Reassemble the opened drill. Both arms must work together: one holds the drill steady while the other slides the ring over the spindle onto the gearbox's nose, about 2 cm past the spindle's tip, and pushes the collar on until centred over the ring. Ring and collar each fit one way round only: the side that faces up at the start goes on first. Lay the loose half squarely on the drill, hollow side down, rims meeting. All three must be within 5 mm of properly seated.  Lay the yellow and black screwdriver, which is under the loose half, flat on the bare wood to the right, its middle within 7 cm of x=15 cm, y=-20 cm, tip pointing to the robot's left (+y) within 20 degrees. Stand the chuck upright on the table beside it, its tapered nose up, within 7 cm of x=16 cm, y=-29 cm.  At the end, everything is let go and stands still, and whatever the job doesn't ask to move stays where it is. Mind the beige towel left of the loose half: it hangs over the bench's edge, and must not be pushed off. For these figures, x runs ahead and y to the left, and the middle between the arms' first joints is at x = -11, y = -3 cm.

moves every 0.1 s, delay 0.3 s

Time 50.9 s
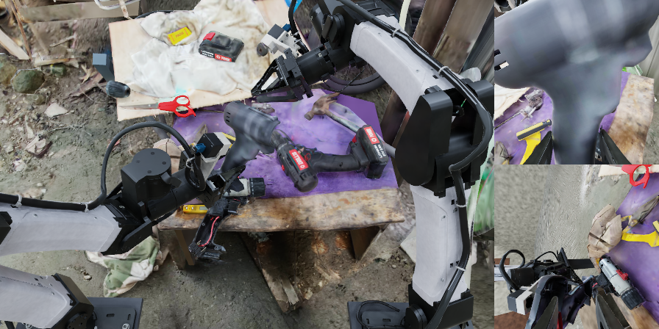C556 R507631376415551487541579546035 L497647347573529562562508422043

R496570515530488472500 L490518485473479510490
R497573510528488470500 L486515483475478511490
R497573508527489469500 L484513483476477512490
R498564505523490472500 L479513481478476515490
R500556503520491474500 L477514481479476517490
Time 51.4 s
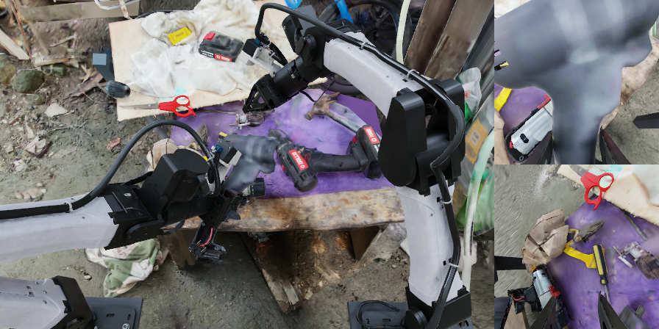C556 R502652386434575506548535580038 L493658337550569553577493436043

R505541501512495481500 L479519485483479517490
R509529499505498487500 L483523491487482516490
R510520498501500492500 L489527497492488513490
R508517497500500494500 L493529500495492510490
R506516496499500495500 L495521501498496507490
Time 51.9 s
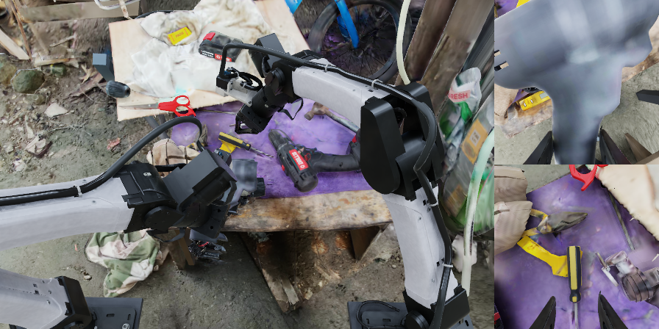C556 R499666388453586520543502590038 L484663328519591537591498459043

R505516495498500496500 L496513501499497505490
R503513496498500497500 L495509501500498505490
R502509496 L495508501500499505490
R500505497 L495508501500499505490
R499501498 L495508501500499505490
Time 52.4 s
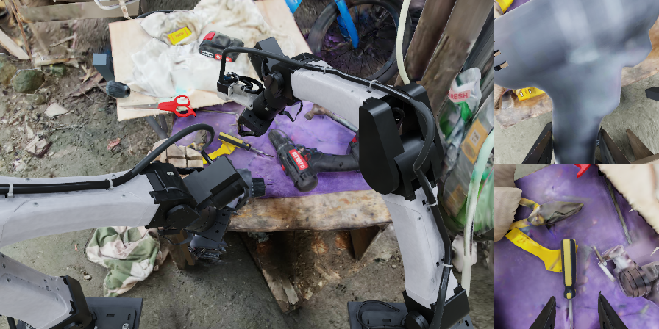C556 R501669388457588521544500590038 L484669327512593534593501464042

L496506501500499504490
L497503501
L498501500
hold
hold
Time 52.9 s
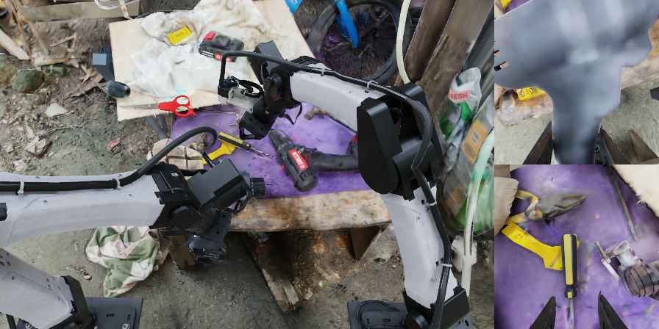C556 R501670388458589520544500590038 L483670328509593535594504465042

hold
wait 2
R495507501 L500502502499500500490
R491515501499499500500 L499505504498499501490
R488520500499498500500 L498507505497499501490
R489518501 L499507505497499501490
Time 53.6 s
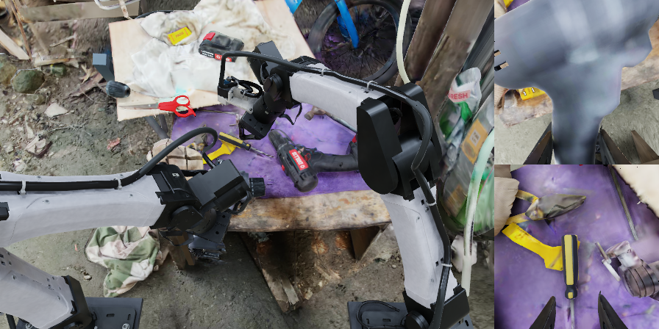C556 R501670388458588520543500590038 L483671328508594535594505465042

R490508504501499501500 L498506506497499500490
R492503504 L499504504497499499490
R492502505501499501500 L500502502
R492501506
R493498506
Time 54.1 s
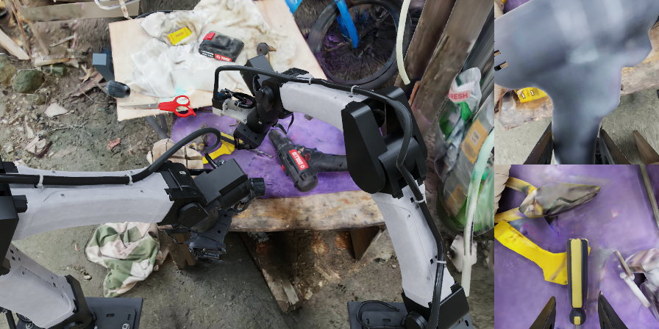C556 R498679386459590517541502591038 L482673329504594533594507467042

R492496506
R491495507502499502500
R491498507502499502500
R493498506
R494497505
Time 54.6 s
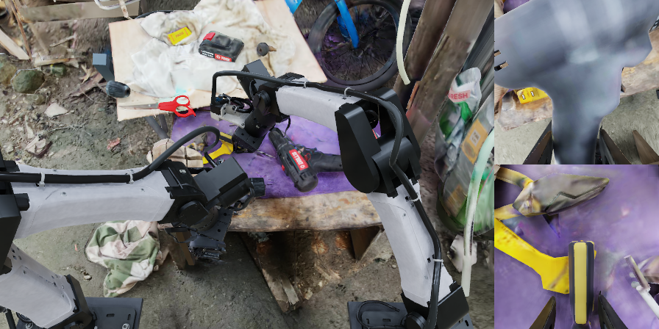C556 R496682386459590515540503591038 L482673329505595532594506467042

R495497504
R495497504
R495497504
R495497504
R496497503
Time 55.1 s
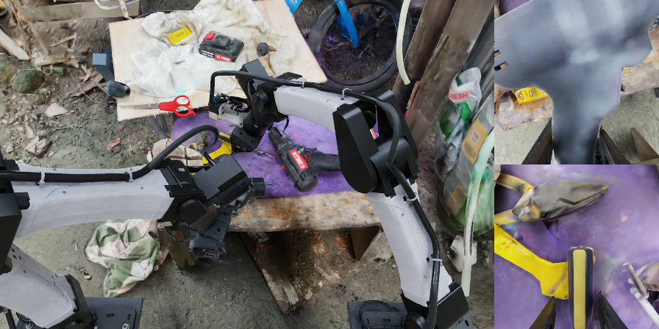C556 R496682387459590516540502591038 L482673329506595531594505466042

R497498502
R498498502
R498497502
R499498501
R499498500
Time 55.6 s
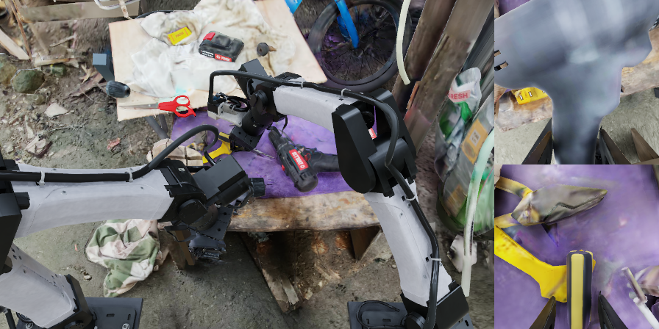C556 R495682387459590516540502592038 L482673329506595531594505466042

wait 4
L499502501
L499505501
L498508500
L496510498
L494509497
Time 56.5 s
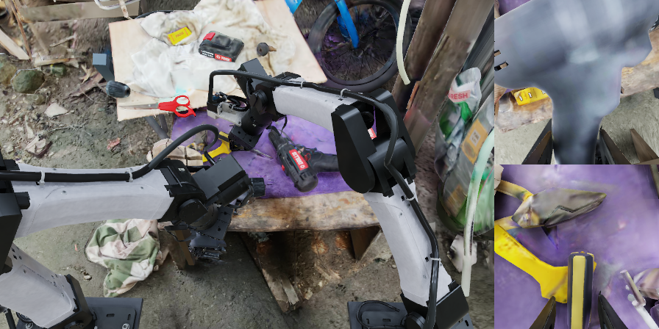C556 R494682388458589516540502592038 L483673330507595531594504467042

L492509495499500503490
L492509495499500503490
L492509494499500503490
L492509494499500503490
L492509494499500503490
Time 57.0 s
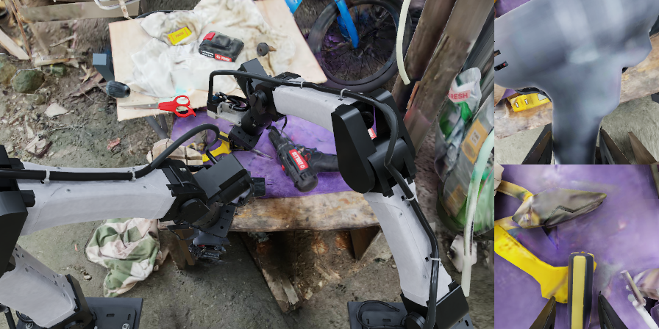C556 R494682388458589516540502592038 L484674331508594532594503467042

R501499500500500500462 L492508494499500503516
R501499500500500500462 L494505496499500503516
R501499501501500499481 L496502498500500502514
R502499501501500499481 L497502499
R502499501501500499481 L498501499
L498501499
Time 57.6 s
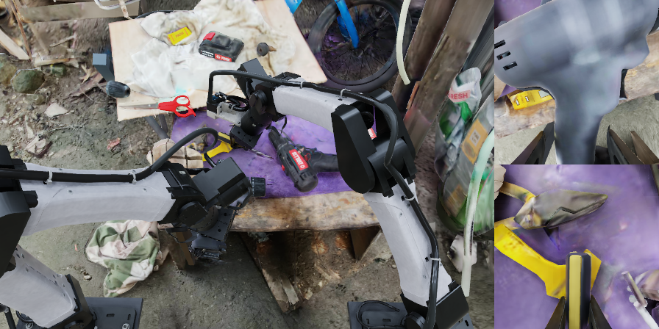C556 R494682388457589516540502592019 L483675330507595532594505467057

R494491504502500501490 L499491496501500498500
R486483506503499502490 L498482493503501495500
R487467500504499502490 L499472491504502492500
R492456493504499503490 L503464491506502490500
R501453486503500502490 L504465491506502490500
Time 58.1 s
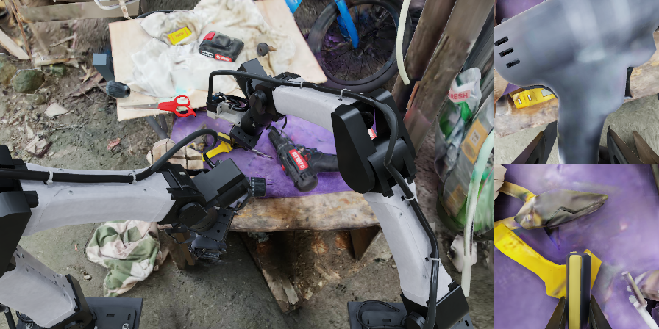C556 R493681388457589516539502592019 L481675329505595532594506467057

R505442486504501503490 L502468490505502491500
R504453491504502503490 L501478493504501493500
R502472496503502502490 L502487496502501495500
R502491497 L501494497
R503500497 L502496498
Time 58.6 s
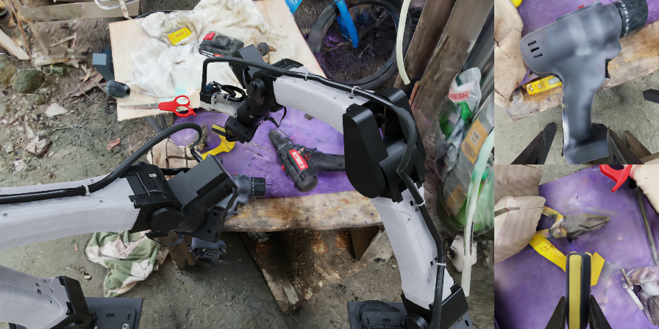C556 R491665384454587519536499593019 L481663326517591538593498464057

R503498498 L502495498
R502497499 L502495498
R501495499 L502495498
R500494500 L502497498
R500494500 L501499498
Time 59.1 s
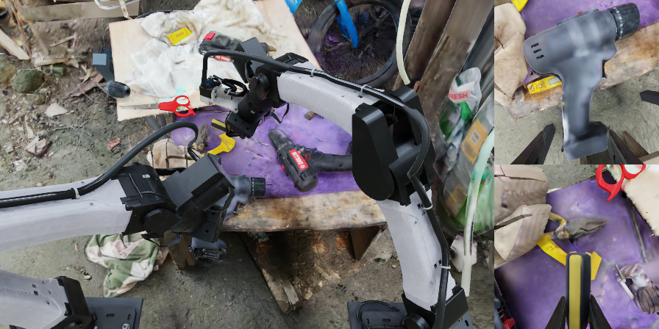C556 R492665383455587519537499593019 L481663326517591538593497464057

R500494500 L501500498
R500495500 L501500498
R500498500
hold
hold
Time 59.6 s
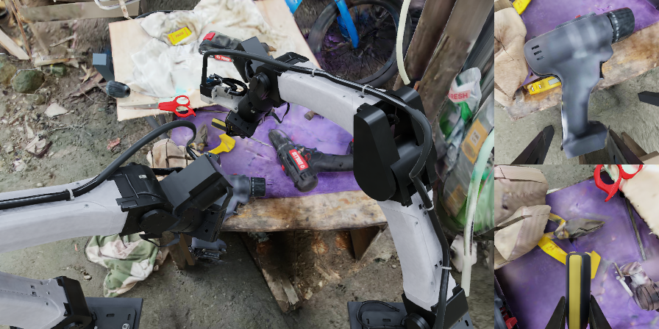C556 R492663383455587520538498592019 L481662326519590539593496464057

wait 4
L501510504499500503500
L503520507497500505500
L504529510496500507500
L503531511496500508500
L502525511497501506500
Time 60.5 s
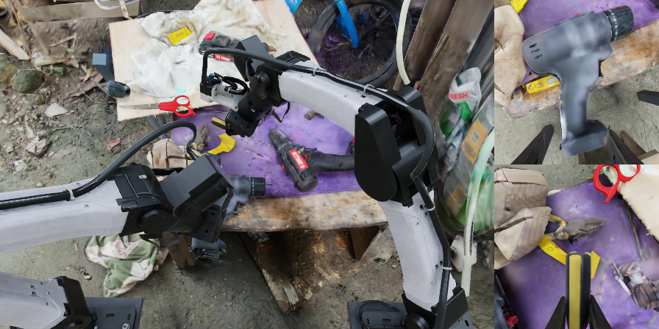C556 R492663383455587520538498592019 L482664326518591537593497464057

L501519511497501505500
L501516510498501504500
L502514510498501503500
L503509510
L503504509
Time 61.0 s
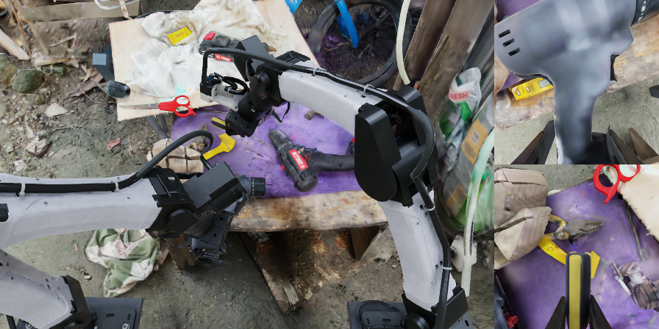C556 R492663383455587520538498592019 L482674327510594532593503463057

L503501509
L503501509
L503501509
L503501508
L504499507501500500460
L504498505501500500460
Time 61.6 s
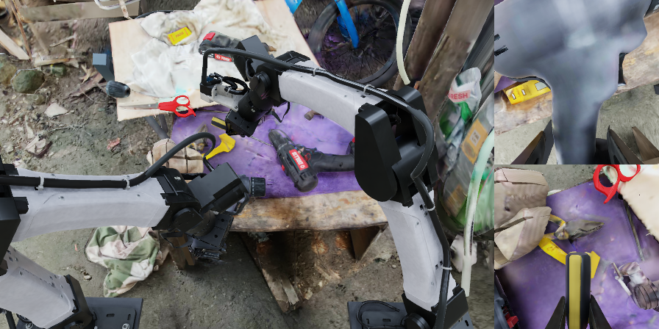C556 R492663383455587520538498592019 L482676328508595531593504463057

L503497505501500500460
L503497505502500499460
L503497504502500499460
L502495503
L502493502502499499490
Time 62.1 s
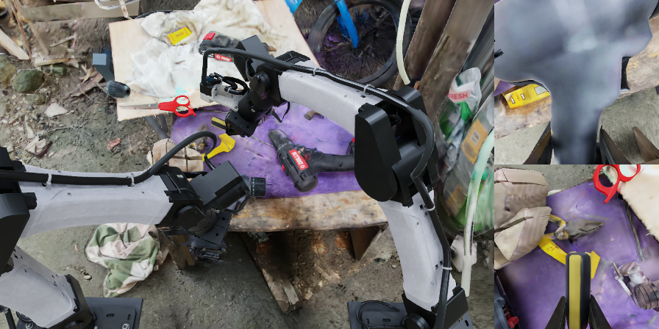C556 R492663383455587520538498592019 L482677328508595530593504463043

L501492501502498499490
L501491500502497499490
L501492500502497499490
L500492501502497499490
L500493501502497499490
L500493501502498499490
L501493501502498499490
L500493501502498499490
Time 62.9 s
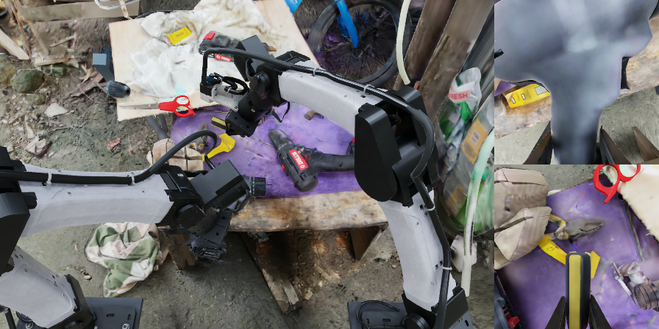C556 R492663383455587520538498592019 L482676328508595530593504463043

L500493502502498499490
L500494502502498499490
L500494502
L501495503
L501495503
L501496503
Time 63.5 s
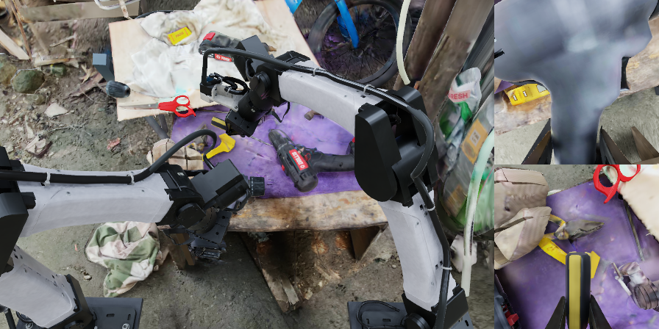C556 R492663383455587520538498592019 L482676328507595529594504466043

L501496503
L502497503
L502497503
L502498502
L502498502
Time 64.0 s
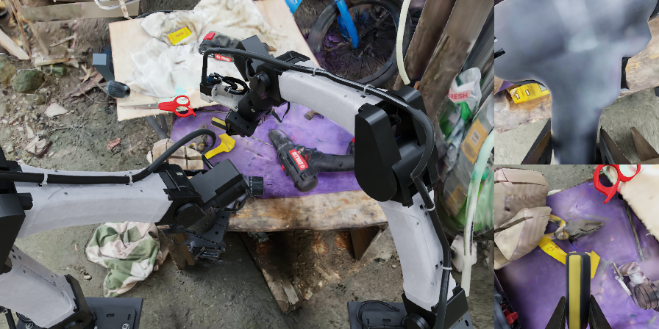C556 R492663383455587520538498592019 L481675328507595530594504466043

L502498501
L502499501
L502499501
L502499501
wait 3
L502500500501501499490
L502501499
L501503498501502499490
L498505496500503500490
L496507496
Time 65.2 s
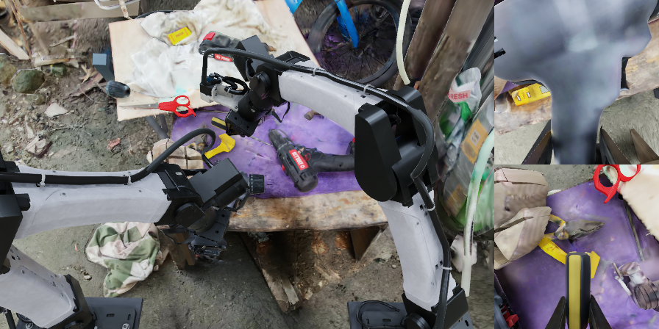C556 R492663383455587520538498592019 L483675329508594532594503466043

L493511493
L492512492498501502490
L491512492498501503490
L488513491497501503490
L487513491497501504490
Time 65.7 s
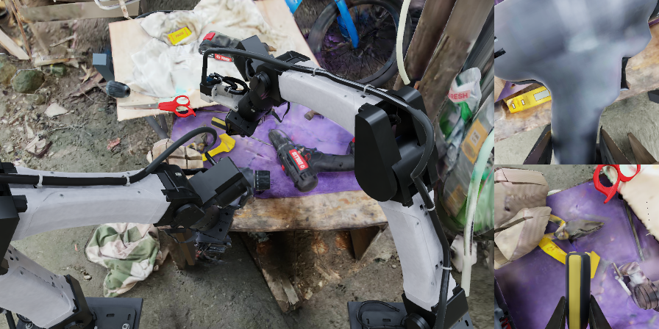C556 R492663383455587520538498592019 L485674330512593534593501464043

L487513491497501504490
L488513491497500504490
L490511493497500503514
L494506496498500502510
L497503497499500501508
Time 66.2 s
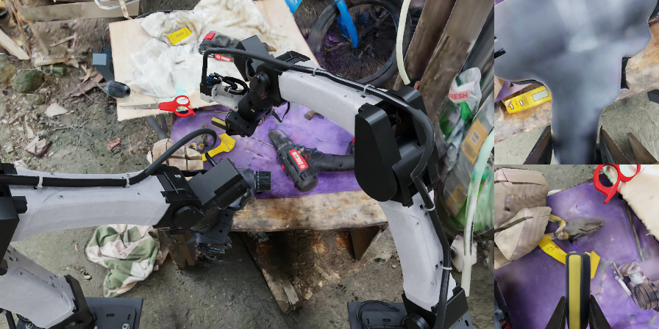C556 R492663383455587520538498592019 L484675329511594533593502464043

L495510493495501503500
L495513492494501503500
L496513492494501503500
L496513492495501503500
L497507493495501502500
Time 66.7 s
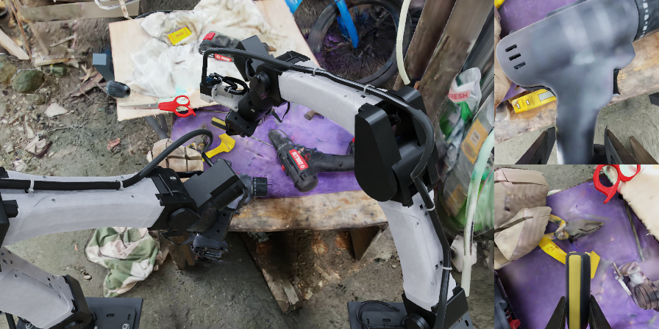C556 R492663383455587520538498592019 L484673330513592537593502464052

L497501495497500501500
L499499497
L501498499
L502498500
L502498500
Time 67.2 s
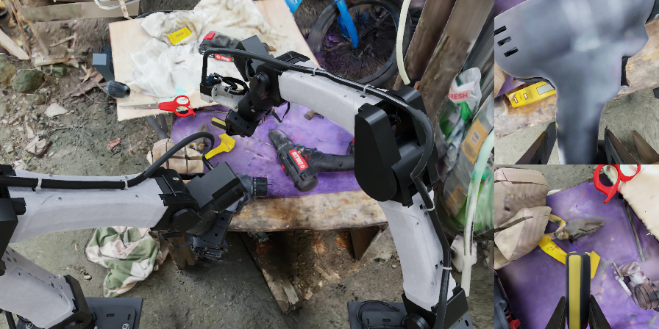C556 R492663383455587520538498592019 L482675328509594533593503463052

L502498500
L502498500
L502498500
L501498500
L501498501
L501498501
L501498501
L501497501
L501498501
L502498501
L503498500
L503498500
L503498500
L503498500500501499460
L503498500500501499460
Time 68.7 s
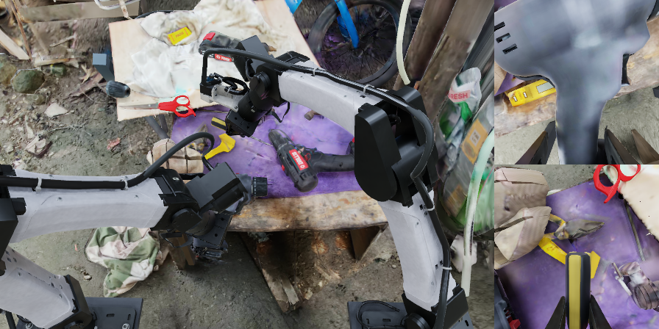C556 R492663383455587520538498592019 L482676328510594532593503464052

L502498501501501500460
L502498501501501500460
L502498501501501500460
L502497501
L501495501500499500490
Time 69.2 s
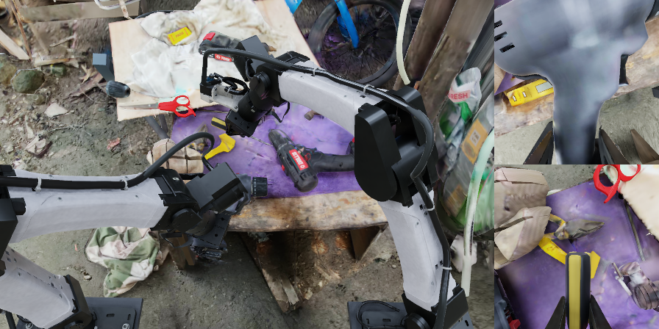C556 R492663383455587520538498592019 L482676328510594532593503464041

L501495501
L502496501
L502497500501498499490
L501498499501497499490
L501498500501498499490
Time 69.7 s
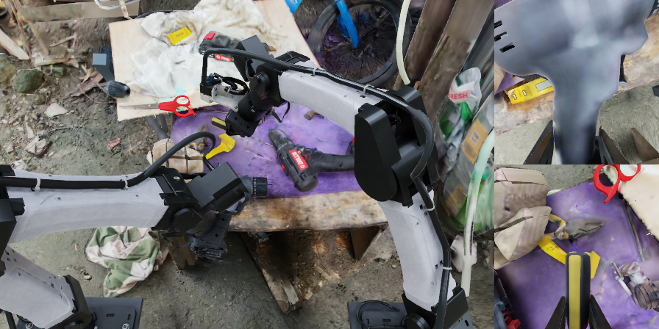C556 R492663383455587520538498592019 L482675327509594532593503463041

L500498501
L500498501
L500498501
L500498501
L500498501
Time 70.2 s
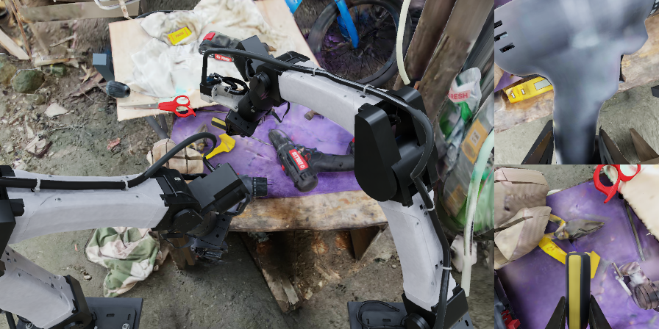C556 R492663383455587520538498592019 L483675327510594532593503464041

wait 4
L498500501501499500490
L498500501
L497500501500498500490
L497502501
L497502501500497500490
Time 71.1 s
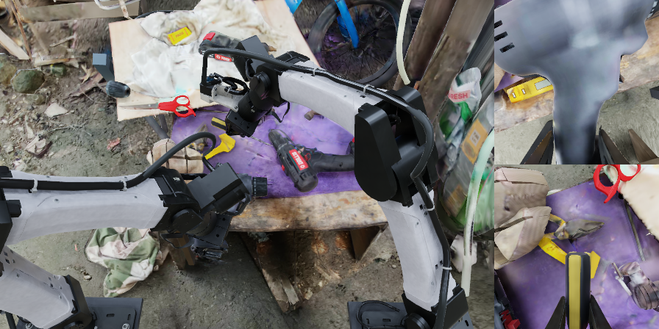C556 R492663383455587520538498592019 L483674327510594533594502465041

L496503501
L496504501
L497506501
L497506501
L496506500
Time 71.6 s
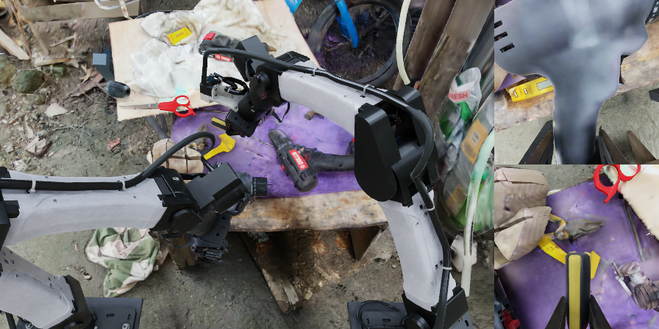C556 R492663383455587520538498592019 L483674327510594533594502467041

L495507500
L495507500
L495507500
L495507499
L495507498
L494507498
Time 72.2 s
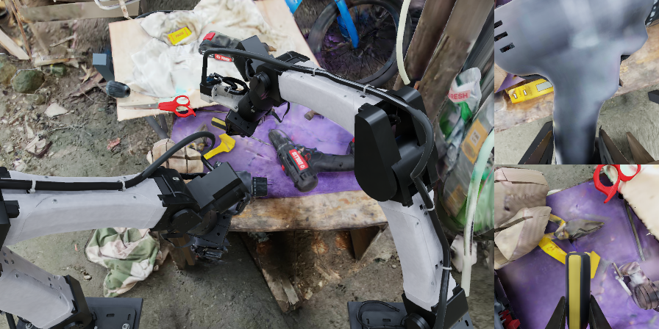C556 R492663383455587520538498592019 L484674328511593534595501467041

L495506498
L497504499
L498503500
L499502500
L499502500
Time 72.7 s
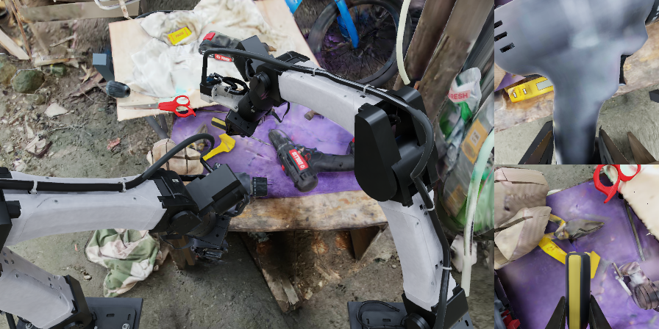C556 R492663383455587520538498592019 L483675327510594533594502467041

L499502500
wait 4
L500501500
L499501499
L499501500
L500501500
hold
hold
L500500500500500500508
hold
hold
hold
